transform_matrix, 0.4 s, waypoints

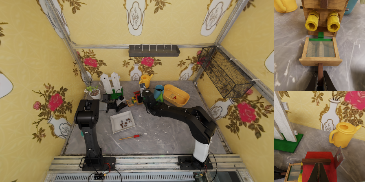R 454 30 173, 89 30 -34, 33 -94 3, 0. L 435 170 14, 35 -80 -49, -92 -40 1, 8. Camera -59 61 802, 64 0 -77, -1 -100 -1
right matrix: 0.312 0.331 0.891 0.454 0.137 -0.943 0.303 0.030 0.940 0.028 -0.339 0.173; gripper: 0.000
left matrix: 0.203 -0.916 0.346 0.435 -0.444 -0.400 -0.801 0.170 0.873 0.009 -0.488 0.014; gripper: 0.008

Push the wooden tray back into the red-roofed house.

right matrix: 0.314 0.333 0.889 0.469 0.133 -0.943 0.306 0.036 0.940 0.022 -0.340 0.167
left matrix: 0.207 -0.913 0.353 0.437 -0.448 -0.409 -0.795 0.160 0.870 0.006 -0.494 0.014; gripper: 0.000
